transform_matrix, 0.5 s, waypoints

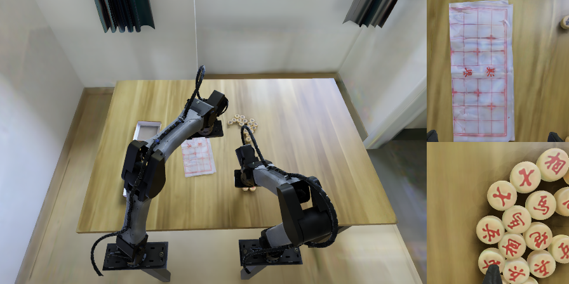R 266 -168 26, 32 0 -95, -1 -100 0, 0. L 409 -6 156, 39 4 -92, 10 -99 0, 92. Camera -157 -13 932, 56 -3 -83, -3 -100 2
right matrix: 0.947 -0.007 0.320 0.266 -0.006 -1.000 -0.003 -0.168 0.320 0.001 -0.948 0.026; gripper: 0.000
left matrix: 0.917 0.103 0.386 0.409 0.093 -0.995 0.044 -0.006 0.388 -0.004 -0.922 0.156; gripper: 0.092

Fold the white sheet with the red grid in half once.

right matrix: 0.944 -0.007 0.330 0.269 -0.008 -1.000 -0.001 -0.168 0.330 -0.002 -0.944 0.019
left gripper: 0.093
